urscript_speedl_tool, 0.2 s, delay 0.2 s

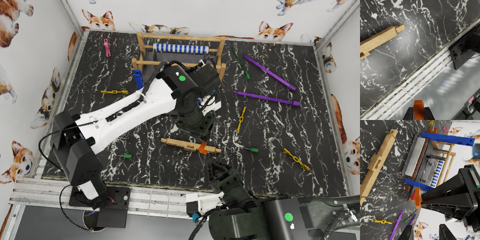R 90 576 119, -39 48 79, -36 -87 35, 26. L 78 612 207, 40 86 -32, 73 -51 -45, 11. Camera 801, 1 92 40, 100 -1 0

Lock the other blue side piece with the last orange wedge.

speedl(in_tool([-0.001, 0.002, -0.001, 0.00, 0.02, 0.01]), a=5) # right
rq_move(181) # right
speedl(in_tool([0.000, 0.000, 0.000, 0.01, 0.03, 0.00]), a=5) # left
rq_move(255) # left
